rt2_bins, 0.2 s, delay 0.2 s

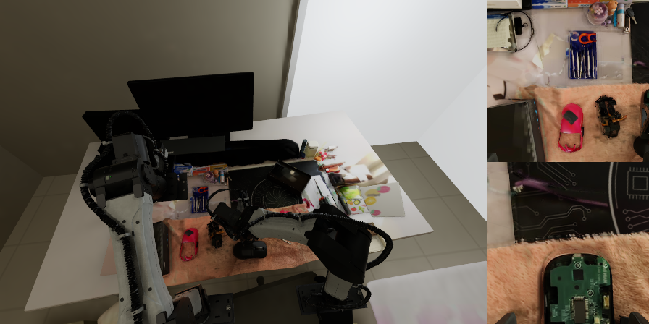R 264 48 38, 49 -5 -87, -9 -100 0, 72. L 270 257 299, 46 0 -89, 0 -100 0, 94. Camera -49 63 804, 62 -4 -79, -9 -100 -2

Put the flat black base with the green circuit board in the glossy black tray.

0 127 128 119 129 128 128 61 128 128 128 128 128 128 0
